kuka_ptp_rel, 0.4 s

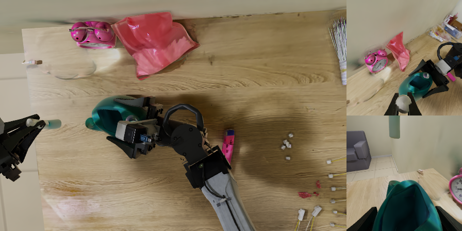R joints 31 141 87 41 -46 -8, 338 263 90, -3 99 -15, 100 3 0, 81. L joints 31 91 76 -62 62 59, 323 372 230, 70 -54 -47, -48 -84 26, 13. Camera 480 134 809, -14 2 -99, 24 -97 -5

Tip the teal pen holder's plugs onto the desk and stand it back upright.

R: PTP_REL {A1 0.04, A2 -0.01, A3 0.10, A4 -0.12, A5 -0.05, A6 0.07}
R: GRIP(92.2)
L: GRIP(0.0)
